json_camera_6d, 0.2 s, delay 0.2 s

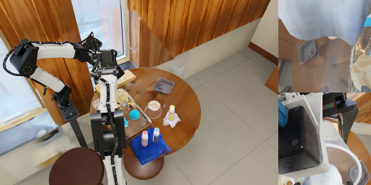R -123 -87 1006, -2 -10 99, 77 -64 -5, 50. L -126 -100 1106, 83 54 18, -56 83 9, 76. Camera 944, 0 -65 -76
{"right": {"position": [-0.123, -0.087, 1.006], "rotation": [-0.638, -0.765, -0.088, 0.770, -0.636, -0.050], "gripper": 0.050}, "left": {"position": [-0.126, -0.100, 1.106], "rotation": [0.098, 0.175, -0.980, -0.556, 0.826, 0.092], "gripper": 0.076}}

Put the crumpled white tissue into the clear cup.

{"right": {"position": [-0.122, -0.089, 1.023], "rotation": [-0.650, -0.752, -0.107, 0.759, -0.650, -0.043], "gripper": 0.046}, "left": {"position": [-0.126, -0.100, 1.106], "rotation": [0.098, 0.174, -0.980, -0.557, 0.826, 0.091], "gripper": 0.066}}
